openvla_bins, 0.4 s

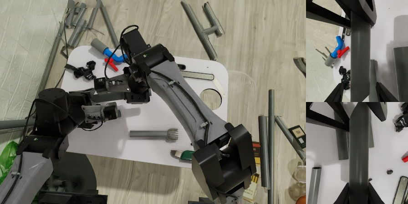R -79 -23 696, -41 30 86, -14 -95 26, 25. L -178 -10 694, 32 -45 83, 11 89 44, 54. Camera 759, 0 -25 -97

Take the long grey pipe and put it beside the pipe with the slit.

128 128 128 128 128 128 0 128 127 128 128 128 127 39
